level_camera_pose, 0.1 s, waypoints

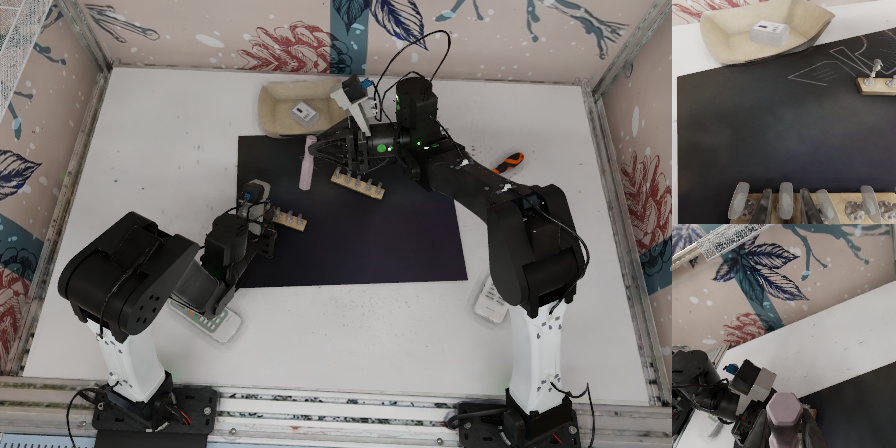R -22 704 468, -99 11 -5, 1 44 90, 19. L -119 862 422, 32 42 85, 94 0 -35, 17. Camera 891, 2 91 42, 100 -2 0
R494676367401511495501544590019 L470716355532542585594500465017

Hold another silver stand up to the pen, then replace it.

R495676367401511496501544590007 L469712352531543585594500465019
